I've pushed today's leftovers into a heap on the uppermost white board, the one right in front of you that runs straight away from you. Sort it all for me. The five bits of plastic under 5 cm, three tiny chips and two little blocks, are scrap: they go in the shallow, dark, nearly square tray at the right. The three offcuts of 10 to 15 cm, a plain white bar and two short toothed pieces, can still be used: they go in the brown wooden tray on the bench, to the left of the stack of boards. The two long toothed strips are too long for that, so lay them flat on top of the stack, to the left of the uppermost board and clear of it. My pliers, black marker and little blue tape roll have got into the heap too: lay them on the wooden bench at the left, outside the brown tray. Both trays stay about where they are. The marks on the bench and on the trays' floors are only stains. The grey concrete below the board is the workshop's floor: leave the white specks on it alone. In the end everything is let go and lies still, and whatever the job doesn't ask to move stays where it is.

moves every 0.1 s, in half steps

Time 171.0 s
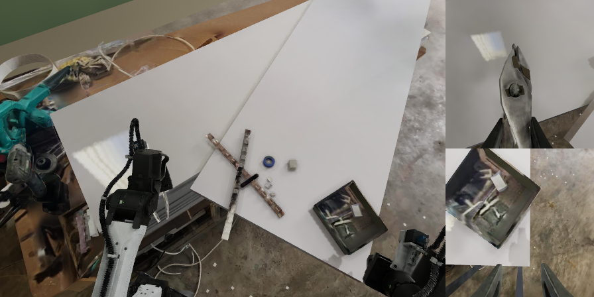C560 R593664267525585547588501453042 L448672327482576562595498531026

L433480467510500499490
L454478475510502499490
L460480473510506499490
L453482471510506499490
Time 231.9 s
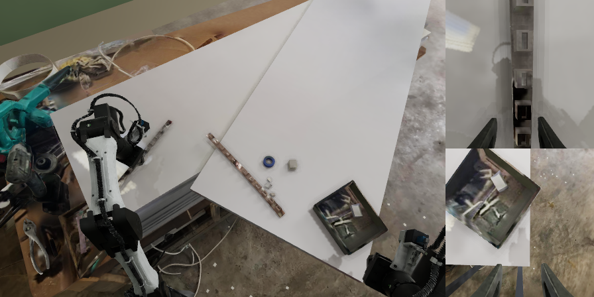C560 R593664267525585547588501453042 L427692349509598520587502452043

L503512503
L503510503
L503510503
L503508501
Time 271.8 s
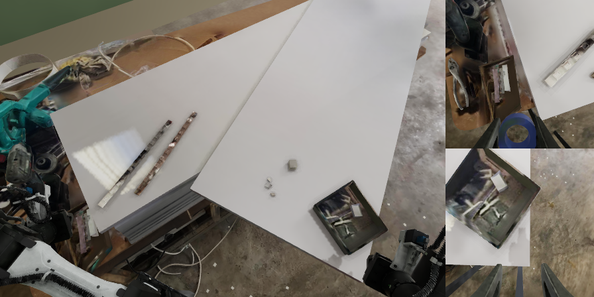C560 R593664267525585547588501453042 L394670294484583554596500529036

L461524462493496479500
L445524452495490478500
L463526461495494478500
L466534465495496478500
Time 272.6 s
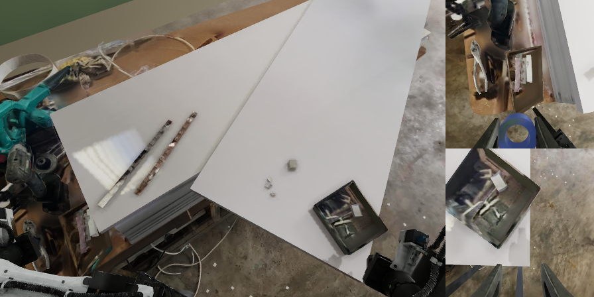C560 R593664267525585547588501453042 L376674280480585549591497542036

L462562474501494483500
L452574469502490485500
L461574477501492483500
L465588484503492482500
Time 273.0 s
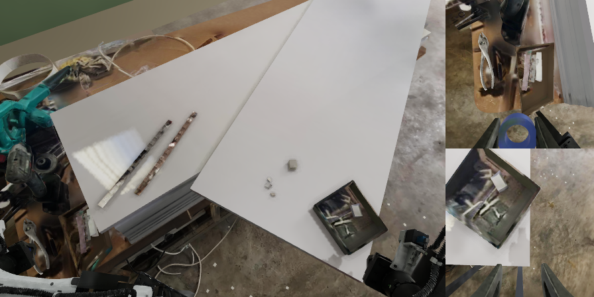C560 R593664267525585547588501453042 L370680275477585547588497547036

L468598485501492483500
L469612480501490483500
L472592486502490485500
L474590485502490485500
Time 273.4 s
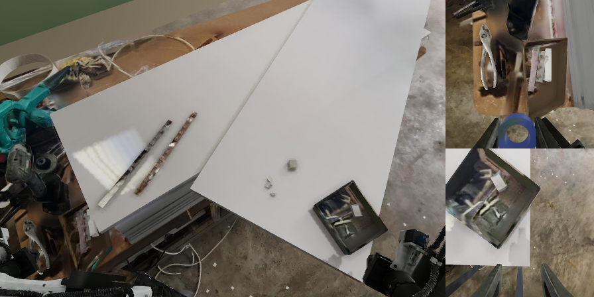C560 R593664267525585547588501453042 L366691273477585547586496550036

L475592487501488483500
L478606482500486481500
L479616479499484477500
L479616481500488479500
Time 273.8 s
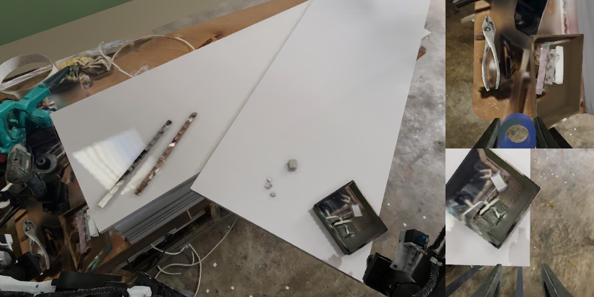C560 R593664267525585547588501453042 L362701271476585546584495553036

L479614481500490481500
L483614480500494481500
L488614481500496481500
L493614485501498483500
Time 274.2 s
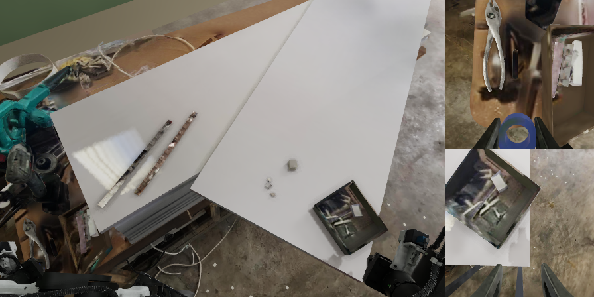C560 R593664267525585547588501453042 L358714269477586545583493556036

L501616491501498483500
L506616494501500483500
L506616494501500483500
L508614493502500485500
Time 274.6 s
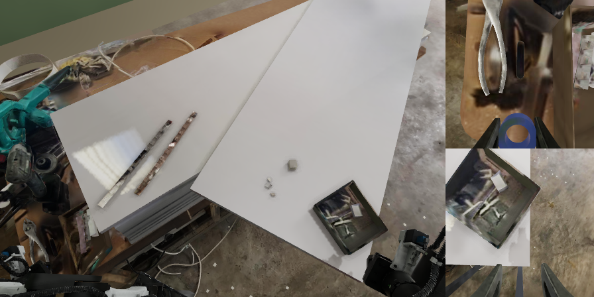C560 R593664267525585547588501453042 L357726268478586545582492556036

L515610493502500485500
L517600495502500485500
L518582497502502487500
L520574498502502487500
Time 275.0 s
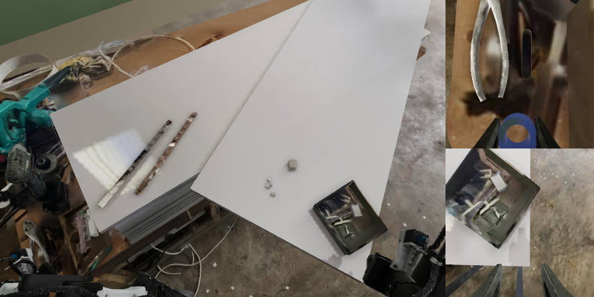C560 R593664267525585547588501453042 L356735268477586545582492557036

L524570497502502485500
L527570498501500483500
L529566497500500481500
L529548497502500487500
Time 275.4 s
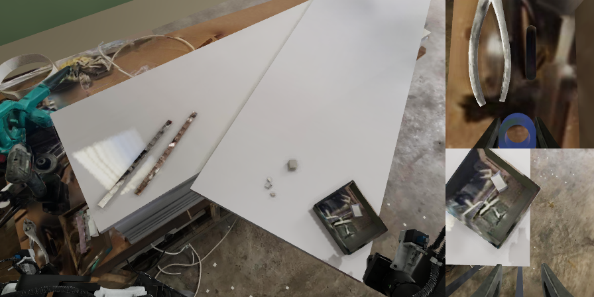C560 R593664267525585547588501453042 L355739268476586545582494557036

L527530498501502491500
L529528497501502489523
L527522498503502489523
L525520499503500489515
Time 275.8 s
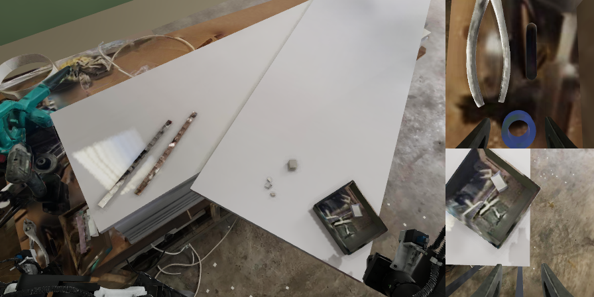C560 R593664267525585547588501453042 L355740268475586545582494556058

L527520498502500487500
L527522498502500487500
L527522498502500487500
L527522498502500487500
L527522498502500487500
L529522497502500487500
L529522497502500487500
